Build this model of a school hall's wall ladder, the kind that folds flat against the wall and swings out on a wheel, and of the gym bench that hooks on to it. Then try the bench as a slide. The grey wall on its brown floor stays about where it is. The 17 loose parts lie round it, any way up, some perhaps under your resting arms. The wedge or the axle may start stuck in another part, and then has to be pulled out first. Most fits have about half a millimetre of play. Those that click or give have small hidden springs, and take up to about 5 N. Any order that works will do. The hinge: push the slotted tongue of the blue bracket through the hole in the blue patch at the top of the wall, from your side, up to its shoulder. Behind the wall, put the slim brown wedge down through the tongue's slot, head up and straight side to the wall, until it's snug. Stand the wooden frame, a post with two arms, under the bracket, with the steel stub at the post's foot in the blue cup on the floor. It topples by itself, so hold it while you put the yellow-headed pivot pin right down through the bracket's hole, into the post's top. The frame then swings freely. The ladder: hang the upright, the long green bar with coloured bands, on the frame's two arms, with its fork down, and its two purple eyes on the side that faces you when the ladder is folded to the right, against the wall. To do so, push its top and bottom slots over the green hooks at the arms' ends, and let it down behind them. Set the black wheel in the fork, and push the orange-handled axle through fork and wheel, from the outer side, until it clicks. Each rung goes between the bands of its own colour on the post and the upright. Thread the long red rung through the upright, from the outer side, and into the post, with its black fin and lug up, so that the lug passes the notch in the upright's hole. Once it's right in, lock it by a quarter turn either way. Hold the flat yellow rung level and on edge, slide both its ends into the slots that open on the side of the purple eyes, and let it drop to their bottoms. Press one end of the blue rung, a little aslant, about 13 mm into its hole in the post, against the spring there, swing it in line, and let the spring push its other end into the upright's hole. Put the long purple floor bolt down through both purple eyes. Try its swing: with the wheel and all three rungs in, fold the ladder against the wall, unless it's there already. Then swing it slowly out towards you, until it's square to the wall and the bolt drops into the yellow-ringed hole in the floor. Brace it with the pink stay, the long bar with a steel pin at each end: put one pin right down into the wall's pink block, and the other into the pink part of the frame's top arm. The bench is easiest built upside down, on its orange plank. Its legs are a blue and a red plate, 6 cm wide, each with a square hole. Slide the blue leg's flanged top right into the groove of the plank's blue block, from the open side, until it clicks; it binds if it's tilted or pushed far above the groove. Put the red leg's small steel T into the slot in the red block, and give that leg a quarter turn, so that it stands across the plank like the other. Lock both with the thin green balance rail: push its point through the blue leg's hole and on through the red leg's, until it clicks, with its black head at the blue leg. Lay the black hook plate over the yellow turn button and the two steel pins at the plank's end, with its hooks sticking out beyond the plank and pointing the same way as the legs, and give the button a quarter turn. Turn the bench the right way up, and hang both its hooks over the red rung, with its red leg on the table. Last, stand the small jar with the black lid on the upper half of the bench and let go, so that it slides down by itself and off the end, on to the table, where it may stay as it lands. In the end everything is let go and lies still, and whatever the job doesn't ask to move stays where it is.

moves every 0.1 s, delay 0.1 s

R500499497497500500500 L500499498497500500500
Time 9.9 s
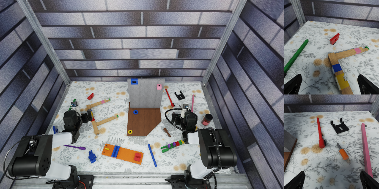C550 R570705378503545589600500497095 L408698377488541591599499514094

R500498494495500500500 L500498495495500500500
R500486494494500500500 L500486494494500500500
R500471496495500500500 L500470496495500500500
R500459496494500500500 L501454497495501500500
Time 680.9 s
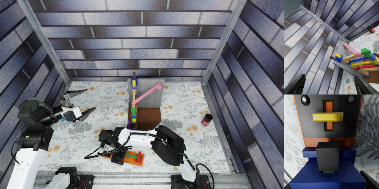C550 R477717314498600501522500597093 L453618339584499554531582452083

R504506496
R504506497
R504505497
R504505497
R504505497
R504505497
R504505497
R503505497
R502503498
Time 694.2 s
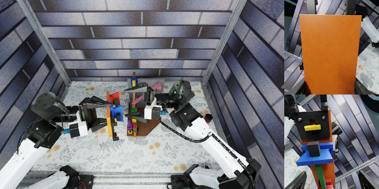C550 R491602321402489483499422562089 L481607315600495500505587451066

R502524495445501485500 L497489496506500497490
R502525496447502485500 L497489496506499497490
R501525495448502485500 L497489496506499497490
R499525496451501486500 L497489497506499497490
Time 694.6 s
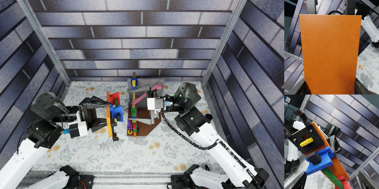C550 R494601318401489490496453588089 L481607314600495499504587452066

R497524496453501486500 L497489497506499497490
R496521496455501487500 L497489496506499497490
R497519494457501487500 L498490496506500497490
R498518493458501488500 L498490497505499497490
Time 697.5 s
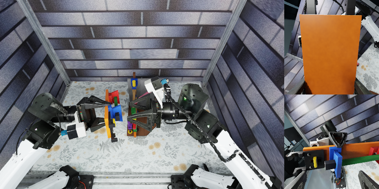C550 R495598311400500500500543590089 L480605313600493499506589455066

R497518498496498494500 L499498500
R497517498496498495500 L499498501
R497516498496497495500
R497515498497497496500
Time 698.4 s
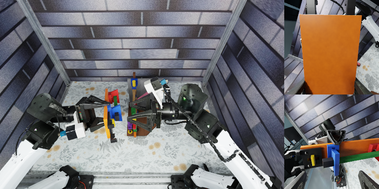C550 R495599311400501500500544590089 L480604313600491499507590457066

R497515498497498496500 L501502501
R497515498497498496500 L501502501
R497515499497498496500 L500502501
R497515499497498496500 L500502501
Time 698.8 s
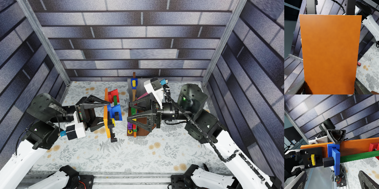C550 R495599311400501500500544590089 L480603313600491500508590457066

R497515499497498496500 L500502501
R506508496498497497500 L500507505498500503490
R514501494500496499500 L499512509498499505490
R524501496499499499500 L499521517496498508490
R531502499498502499500 L497527525494496510490
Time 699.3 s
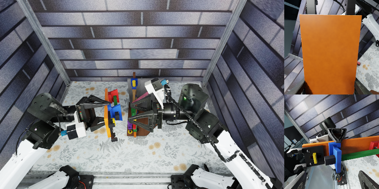C550 R498599312400501500500545589089 L480606315600494501506590456066

R533508508493510497500 L495536534489495513490
R531515518487516495500 L492543538485494515490
R529525530480523493500 L488549542481493516490
R528531539474529492500 L486554542478493515490
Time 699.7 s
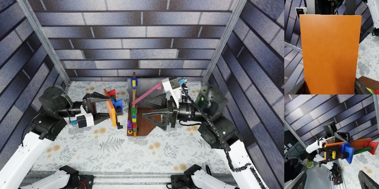C550 R509599315401502516515548586089 L477617330599508513501583445066

R530536544471533492500 L482556539476492515490
R533537546470535492500 L480555537475492514490
R536537544470536493500 L477554534475491514490
R538536542470536494500 L476553532475491513490
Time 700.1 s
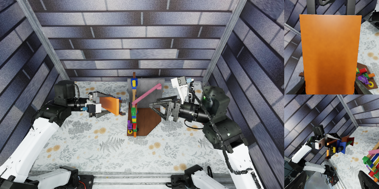C550 R519608328412517545544566561089 L471635346594527522498567425066

R539540541470536494500 L475555529474492513490
R541541539469536494500 L474555527473492513490
R542545538469536494500 L475557525474493513490
R544547535469536495500 L477559523474493513490
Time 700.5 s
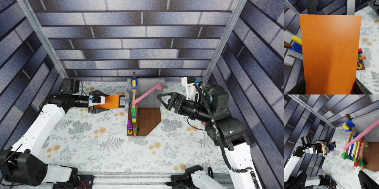C550 R530617340433536565562575523089 L462654360584547525501546411066

R546547530470536495500 L482561519475495512490
R547547526470536495500 L486561517476497512490
R547543522472536495500 L492558512478498510490
R547544520472536494500 L497554508479499509490
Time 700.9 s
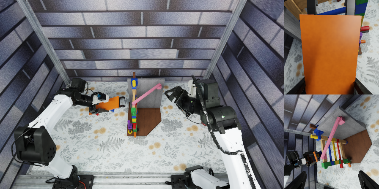C550 R542631350459560569566572477089 L457675369574565519502525403066

R548546518472537493500 L503548502481500507490
R549546516472537492500 L507542498483501505490
R549546513473538491500 L513534493485501503490
R549546511474538490500 L518527491486502502490
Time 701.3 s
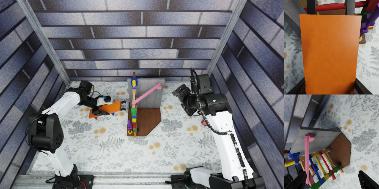C550 R554645358487579559555556438089 L455691373565575511502513401066

R548547508475538488500 L518516490488502500490
R549546507476538486500 L515510488490502498490
R549546507478538484500 L511504488491501497490
R549545507480538482500 L509501488492501496490
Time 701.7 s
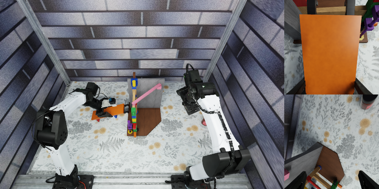C550 R566659364514591539533532411089 L459695373563577508501509400066

R549546506482537479500 L509501487491501496490
R549546505483535477500 L509501486491502496490
R550547505486533474500 L509501486491502496490
R551547504487530473500 L508501486491502496490
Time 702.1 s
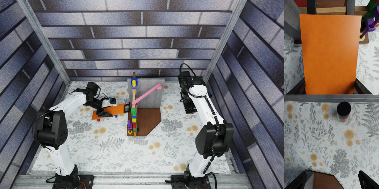C550 R578676369539591514505513401089 L459695373563577508501509400066

R551547503489526473500 L507501486491502496490
R551547502491522474500 L507501486491502496490
R549544500493517477500 L507501486491502496490
R546543496493513479500 L507501486491502496490
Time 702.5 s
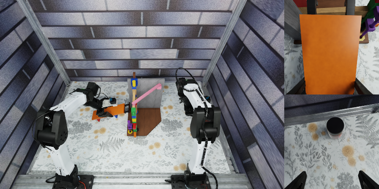C550 R591692372558581495483506402089 L459695373563578508501509400066

R542539491493509484500 L507501486491502496490
R538536489493506487500 L507500487492502496490
R532529487493504490500 L507498488493501496490
R528525487492502492500 L505496491495501496490
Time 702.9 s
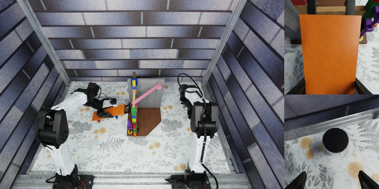C550 R602704371565575488475506403089 L460697372563577504500505400066

R521519487492501494500 L504496493497501497490
R516515486491500495500 L503496494497501497490
R511511486491499496500 L503497494497500497490
R509509486490499496500 L503497494497500497490
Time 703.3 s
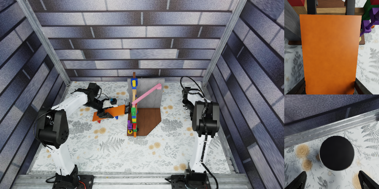C550 R606707371567573487473508404089 L460696371563577504500505400066

R507508486490499497500 L503497495497500497490
R507507486490499497500 L503497495497501497490
R507507485489499497500 L503497495498501497490
R506507485489499497500 L503497495498501497490
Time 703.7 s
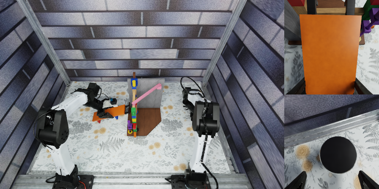C550 R606708371567573488473508404089 L460696371563577504500504400066

R506507485489499497500 L503497494498501497490
R506507485489499497500 L503497494498501497490
R506506485489499497500 L503497494498501497490
R506506485489500497500 L503497495498501497490
R506506485490500497500 L503497494498501497490
R506506485490500497500 L502498495498500498490
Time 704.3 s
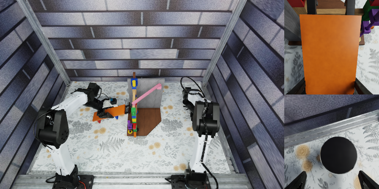C550 R607708371567573487473508404089 L460696371564577503500504400066

R506506485490500497500 L502498495498500498490
R506506485490500497500 L502498495
R506506485490500497500 L502498495
R506506485490500497500 L502498495
R506506485490500497500 L502498495
R505505486490499497500 L501499495
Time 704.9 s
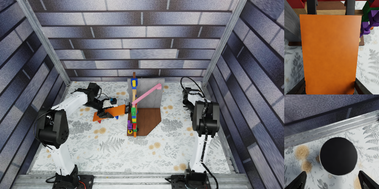C550 R607709370568572486473506404089 L461696371565576503500504400066

R503502488492499498500 L501499495
R501500492495499499500 L500500495
R500499495497499499500 L500500496
R500499496 L500500496
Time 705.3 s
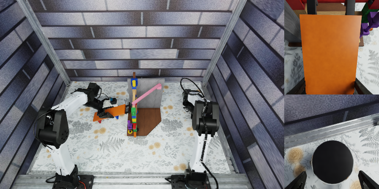C550 R608710368569570482474502404089 L461696371565576503500504400066

R500498497 L500500496
R500498497 L500500496
R500498497 L500500496
R500498497 L500500496
R499498498 L500500496
R499499497 L500500497
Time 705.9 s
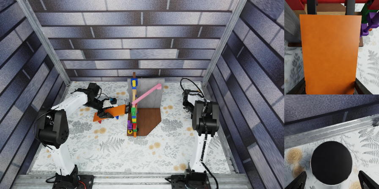C550 R608710368569570482474501404089 L461696371565576502500503400066

R499499498 L500499498
R499499498 L500498499
R499498498 L500498500
R500498498 L500498500
R499498498 L503498500
R499498498 L506498500
R499498498 L508498501
